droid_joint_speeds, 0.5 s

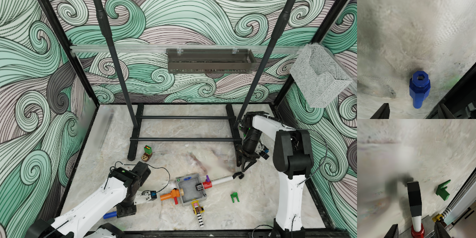R joints 6 131 98 -94 -17 82, 292 -230 64, -57 25 -78, -82 -19 54, 36. L joints -26 69 36 -68 -13 47, 128 283 66, -5 27 -96, -97 -25 -2, 51. Camera -52 74 844, 63 -1 -78, -1 -100 1

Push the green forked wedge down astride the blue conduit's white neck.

[0.00, 0.00, 0.00, 0.00, 0.00, 0.00, 0.63, 0.22, -0.01, 0.00, 0.00, 0.10, -0.44, 0.46]
